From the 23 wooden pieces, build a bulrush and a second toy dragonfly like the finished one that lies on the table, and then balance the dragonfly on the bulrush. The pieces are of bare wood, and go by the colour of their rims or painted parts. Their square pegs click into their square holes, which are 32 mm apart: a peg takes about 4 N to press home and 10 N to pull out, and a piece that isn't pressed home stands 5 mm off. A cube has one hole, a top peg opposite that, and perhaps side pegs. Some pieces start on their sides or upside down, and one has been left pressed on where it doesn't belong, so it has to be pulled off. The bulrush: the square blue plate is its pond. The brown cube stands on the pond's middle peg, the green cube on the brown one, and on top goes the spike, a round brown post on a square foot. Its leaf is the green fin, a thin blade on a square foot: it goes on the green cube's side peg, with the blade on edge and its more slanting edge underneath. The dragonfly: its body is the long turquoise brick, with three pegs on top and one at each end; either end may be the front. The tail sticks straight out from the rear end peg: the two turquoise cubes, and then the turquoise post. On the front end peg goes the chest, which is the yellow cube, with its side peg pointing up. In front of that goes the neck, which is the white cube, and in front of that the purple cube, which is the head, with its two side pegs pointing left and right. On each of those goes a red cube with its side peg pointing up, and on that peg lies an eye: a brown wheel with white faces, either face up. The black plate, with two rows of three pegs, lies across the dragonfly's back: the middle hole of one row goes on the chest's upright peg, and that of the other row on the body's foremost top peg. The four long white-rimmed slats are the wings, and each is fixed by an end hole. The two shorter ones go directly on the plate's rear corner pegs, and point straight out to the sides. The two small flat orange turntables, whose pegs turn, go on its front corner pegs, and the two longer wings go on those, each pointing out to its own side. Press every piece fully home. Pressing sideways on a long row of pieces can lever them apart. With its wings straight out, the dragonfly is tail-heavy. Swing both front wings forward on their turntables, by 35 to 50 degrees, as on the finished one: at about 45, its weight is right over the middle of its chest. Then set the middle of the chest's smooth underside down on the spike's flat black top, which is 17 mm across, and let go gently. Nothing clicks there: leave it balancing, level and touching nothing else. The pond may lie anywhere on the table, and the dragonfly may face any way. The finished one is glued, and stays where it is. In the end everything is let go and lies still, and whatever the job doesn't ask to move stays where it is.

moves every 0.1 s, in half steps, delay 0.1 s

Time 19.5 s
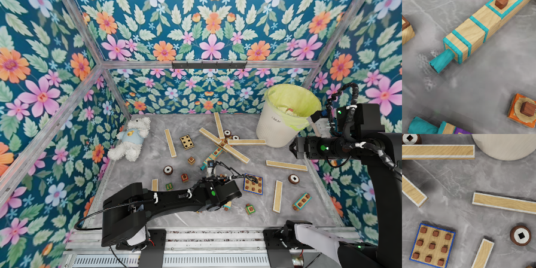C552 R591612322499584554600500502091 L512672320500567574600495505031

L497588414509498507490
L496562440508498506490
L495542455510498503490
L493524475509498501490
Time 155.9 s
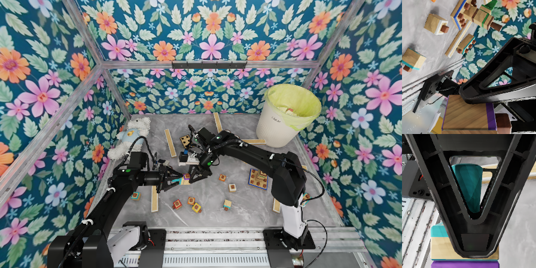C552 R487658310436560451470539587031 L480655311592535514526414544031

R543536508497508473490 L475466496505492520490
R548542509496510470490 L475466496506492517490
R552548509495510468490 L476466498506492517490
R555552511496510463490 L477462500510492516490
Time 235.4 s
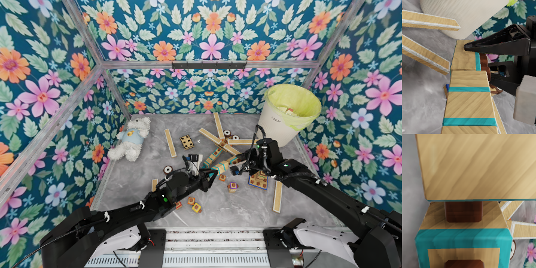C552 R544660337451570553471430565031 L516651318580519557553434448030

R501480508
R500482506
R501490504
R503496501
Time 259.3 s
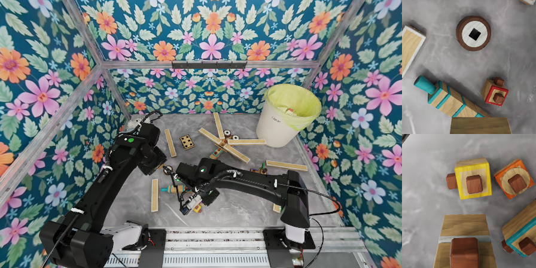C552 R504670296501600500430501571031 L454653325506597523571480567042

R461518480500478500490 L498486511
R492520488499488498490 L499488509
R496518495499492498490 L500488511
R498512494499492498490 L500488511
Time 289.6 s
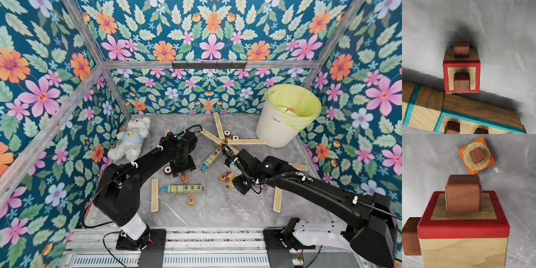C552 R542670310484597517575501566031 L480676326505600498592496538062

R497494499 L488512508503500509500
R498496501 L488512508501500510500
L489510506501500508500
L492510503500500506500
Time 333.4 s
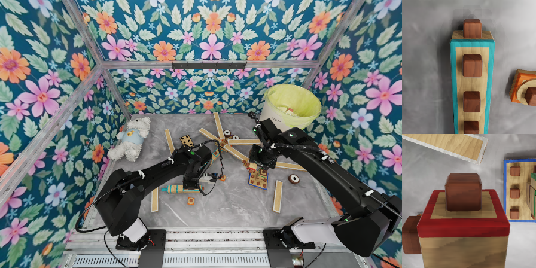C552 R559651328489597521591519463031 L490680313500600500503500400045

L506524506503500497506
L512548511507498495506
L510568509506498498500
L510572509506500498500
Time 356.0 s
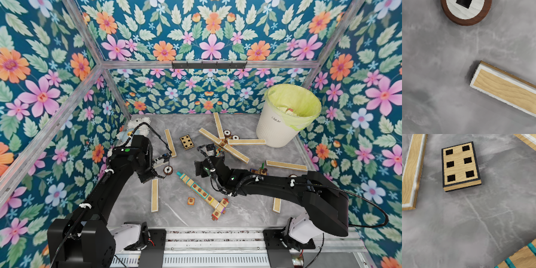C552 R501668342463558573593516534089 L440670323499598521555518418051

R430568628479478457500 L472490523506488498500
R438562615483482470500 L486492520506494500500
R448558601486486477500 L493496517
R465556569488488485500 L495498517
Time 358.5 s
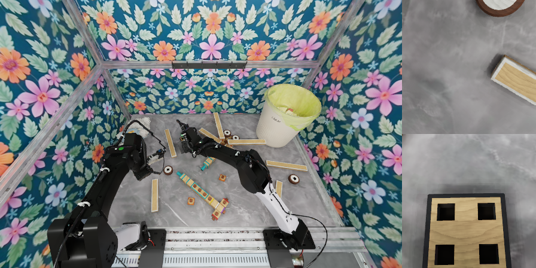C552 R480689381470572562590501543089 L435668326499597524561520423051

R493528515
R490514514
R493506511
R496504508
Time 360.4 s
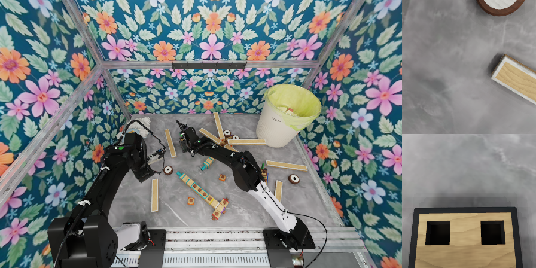C552 R478694385470573561590501544063 L435668326498597524561520423074

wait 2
R503504497 L502500499502498499500
R504508494497502499490 L503500501
R501490491492502503490 L525492517510498492500
R499470485486504507490 L548484530518498485500
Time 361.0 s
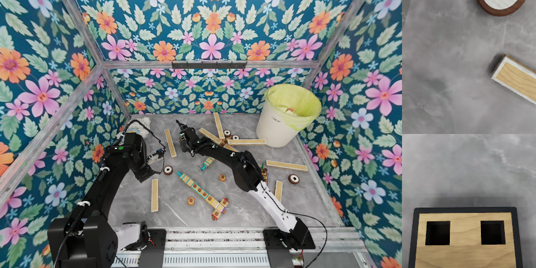C552 R478694385470573562590501543063 L435668327498597524561520423074

R513440464464512530490 L592466551538508470500
R525412445444522553490 L625452562554518456500
R553392428421536570490 L643440564569528442500
R569376419403544580490 L650428566576538433500
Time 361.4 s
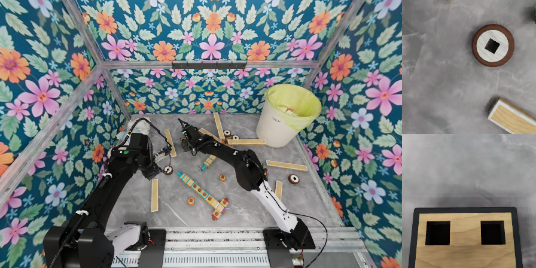C552 R481692380464579550591518537063 L448664332511591540559527424074

R565368426398552584490 L646422561577546431500
R559372426396554585490 L645412557577552429500
R550382425392552580490 L639410551574558432500
R548390418389548577490 L634408544574562434500
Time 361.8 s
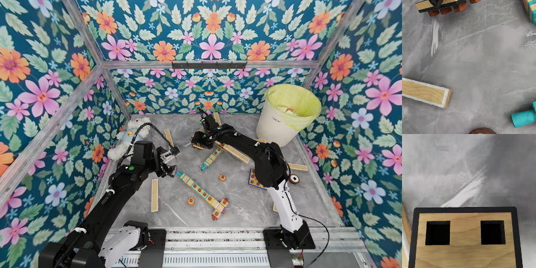C552 R495680373446580524581557492063 L467659338546566560553534422074

R551390421391544570490 L628420540564560442500
R559388420394540567490 L624438535554560449500
R562386428408534558490 L619450532543552460500
R564390433422530549490 L612460531535544467500
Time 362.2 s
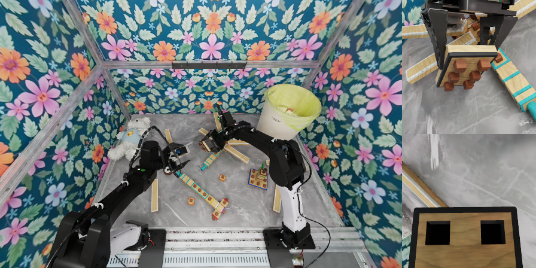C552 R507672364426568502554560440063 L485656344575537555541540418074

R550398442444520539490 L594466526526532476500
R539410448458512532490 L578462528521524482500
R523424458474506524490 L555458525518514485500
R513436464483502517490 L540466518515510488500
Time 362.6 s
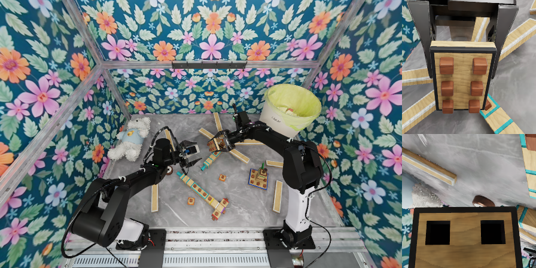C552 R517664359417555496534547418063 L499656347586526545532542415074

R505446471489500512490 L525478510510506492500
R500448477495498510490 L515482507508504493500
R498452477497498510490 L509482507507504495500
R498452477499498509490 L509482507507502495500
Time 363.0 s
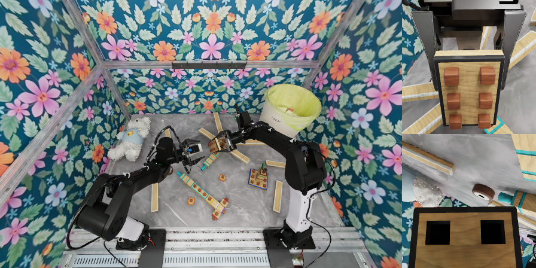C552 R518663358415553494532543416063 L502655348587523544531544416074

R499454479499498509490 L509486507505502496500
R498452482501498508490 L509486507505502496500
R497456486503498508490 L506488506505502496500
R499472490 L505492502
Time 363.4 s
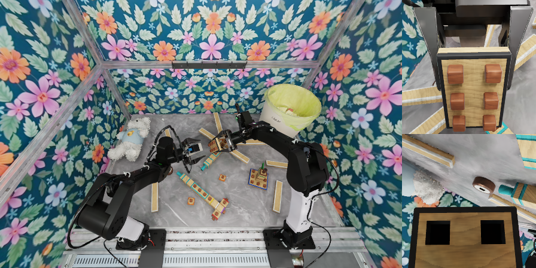C552 R518659356414551494532544416063 L503653349587521544531545416074

R500492494 L503496501
R501506497
R499510498
R500510500
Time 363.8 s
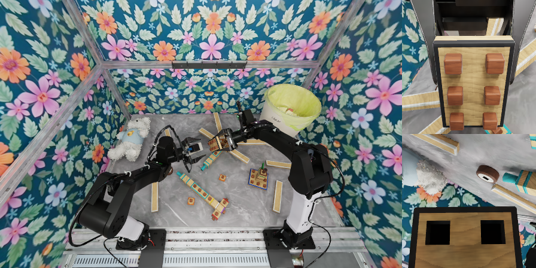C552 R518656355413549494531545416063 L503652349588519543531546417074

R501508502
R501506504
R499506503
R499506503
R499506503
R501506504
R501506502
R501506502 L515502505502502495500
R499506503 L530504513503502490500
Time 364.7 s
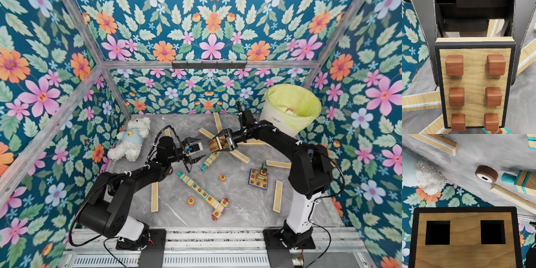C552 R518656355413549494531544416063 L503653349588519543531546417074

R499506503 L529516511501502491500
R501506502 L519522506497500492500
R501506502 L520508514502496495500
R501506502 L531498521505494496500
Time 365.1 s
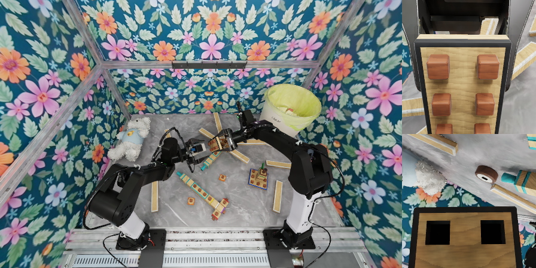C552 R518656355413549494531544416063 L508657350590518541530543415074

R499504503 L538496523504496499500
R501504502 L535494526504494499500
L523498524504494499500
L517504519502494499500
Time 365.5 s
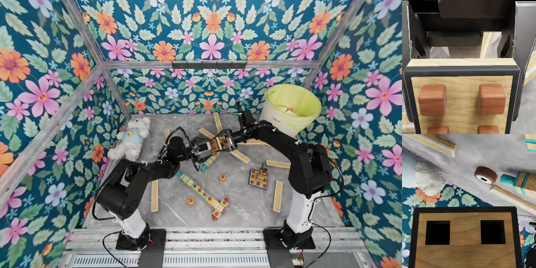C552 R518657355413549493531544416063 L514656353590516540530544415074

L512504515
L508500512
L503498509
L499498509
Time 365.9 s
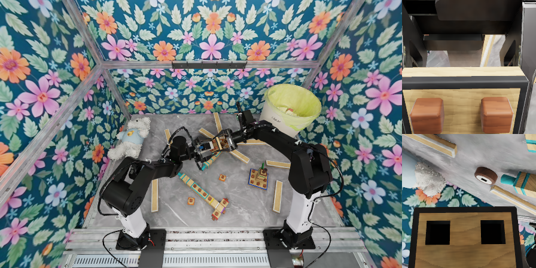C552 R518657355413549493531544416063 L517657354590516540530544415074

L498500507
L498500507
L496500508
L498500505
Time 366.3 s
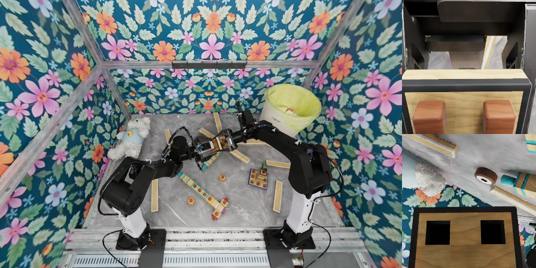C552 R518657355413549494531544416063 L517657354590516541531544415074

L499500504
hold
hold
hold
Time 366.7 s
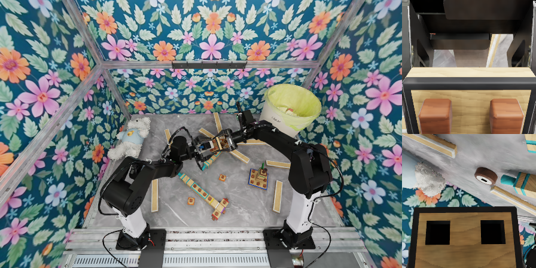C552 R518657355413549494531544416063 L516657355589516542532544416074

hold
L500500500500502500460
L499500498500502500460
L500498500500500500460
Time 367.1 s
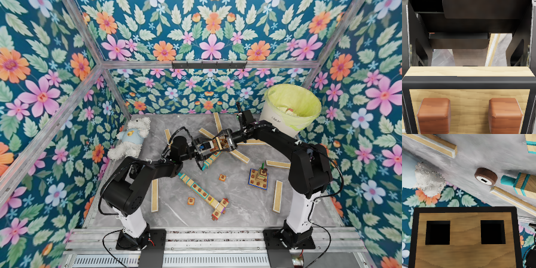C552 R518657355413549494531544416063 L516657355589516542532544416053

L500498500500500500460
L500498500500500500460
L500498500500500500460
hold
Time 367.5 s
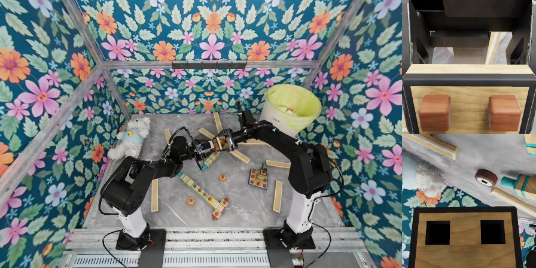C552 R518657355413550494531544416063 L516657355589516542532544416045

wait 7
R498498501498500501522
R499498498498500501522
R500498500498500501520
R500498500
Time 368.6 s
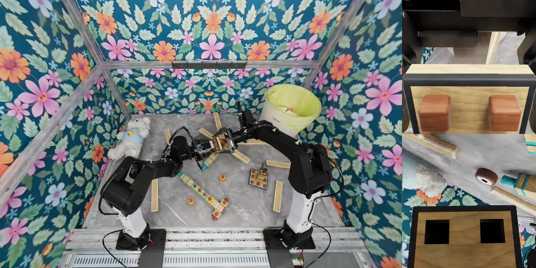C552 R518657355413549494531544416083 L516657355589516542532544416045

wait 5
L501504496498502501490
L500510494494502502490
L478520480477500506490
L457528468461498509490
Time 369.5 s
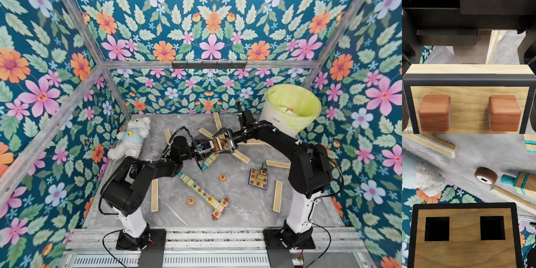C552 R518657355413549494531543415084 L516658355589517542532543415045

L435528447441492514490
L422534428426488518490
L438542401410480527490
L458554379400476535490
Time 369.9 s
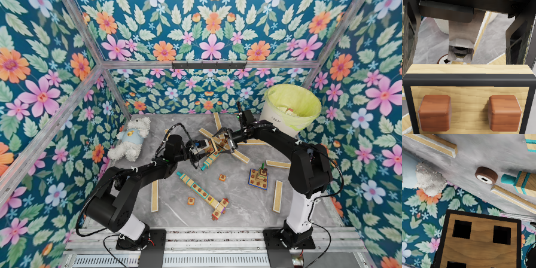C552 R518657355413549494531543415084 L508657349586531541535525410045

L466560368395470545490
L471554368397468551490
L464542373403460561490
L455536372406454571490
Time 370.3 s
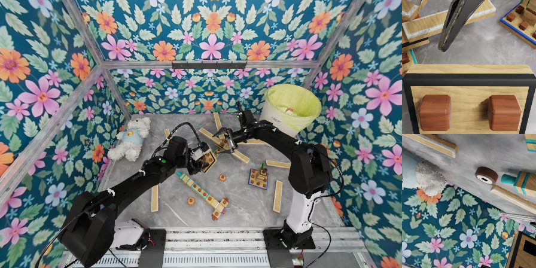C552 R518657355413549494531543415084 L507658332574560530543492410045

L459526370417450578490
L462518373427448583490
L478544387443456586490
L488570400456462587490
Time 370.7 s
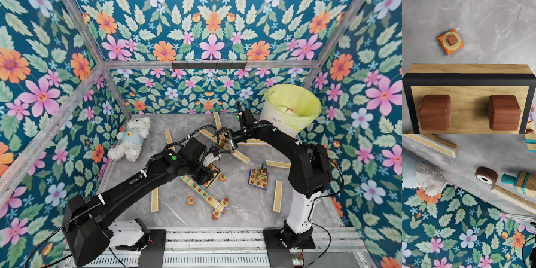C552 R518657355413549494531543415084 L510655314549586515561479423045

L478610431466470584490
L467628461474474577490
L461616486484480557490
L465592497492484539490
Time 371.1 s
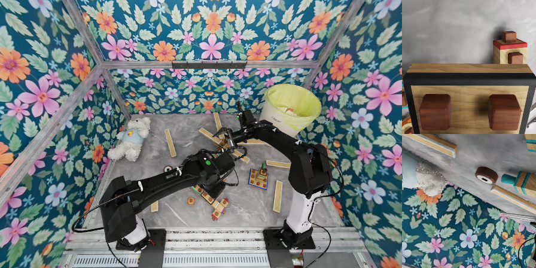C552 R518657355413549494531543415084 L513670302514599501573490433045

L471558497498492524490
L470546493496496518490
L471536491495498517490
L471532491495498517490
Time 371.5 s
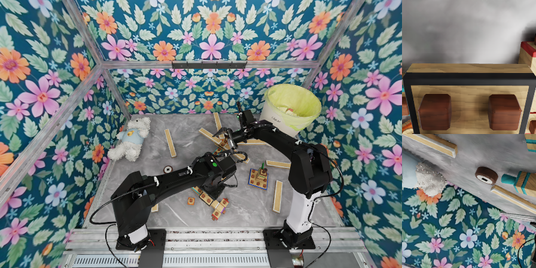C552 R518657355413549494531543415084 L512677303506600501577496436045

L473526490495498515490
L473526490495498515490
L473526488495498515490
L473526488495498515490
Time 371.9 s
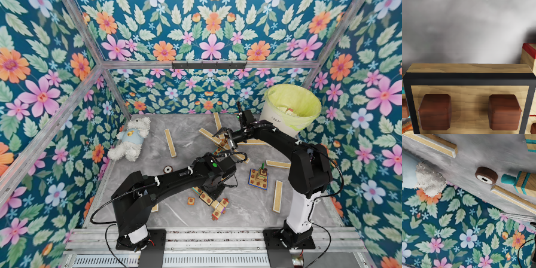C552 R518657355413549494531543415084 L512677303506600501577496437045

L476522491495500515490
L483512493497500510490
L488504496498500505490
L492498496
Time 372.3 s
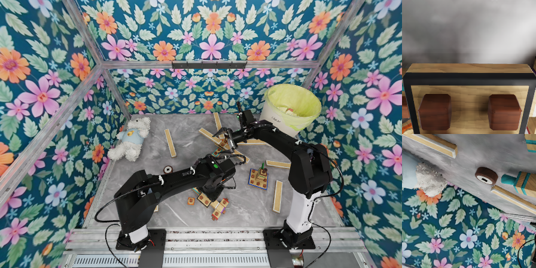C552 R518657355413549494531543415084 L509680302501600499578499437045

L495496498
L497496499
hold
hold
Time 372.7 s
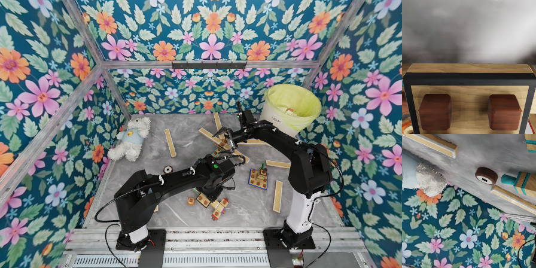C552 R518657355413549494531543415084 L509681302499600499578500437045

L503496501
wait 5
L506500504503500497490
L507504508504500494490
L508508510504500494490
L503512509504500494490
L505508507504500494490
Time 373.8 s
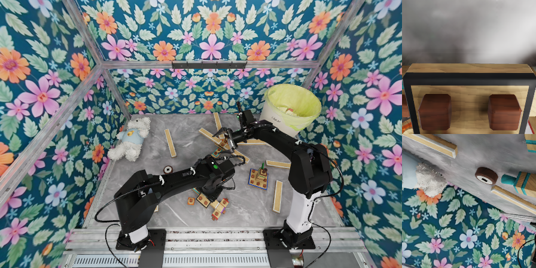C552 R518657355413549494531544415084 L509681302500600499578499437045

L502506506504500494490
L505500507504500494490
L505498509504500494490
L507498508
